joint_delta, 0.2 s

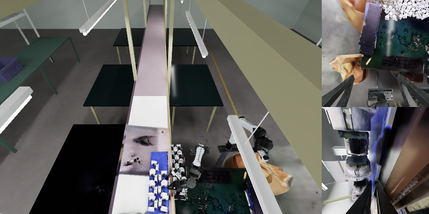R joints -28 131 136 -32 54 107, 451 -559 424, 8 -96 -26, -11 26 -96, 12. L joints 14 77 99 -84 7 12, 275 205 410, 48 -1 -88, -1 -100 0, 95. Camera 825 -648 1657, -70 5 -71, 8 100 0

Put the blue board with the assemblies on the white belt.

R497479517387422496501 L500500500500500500501
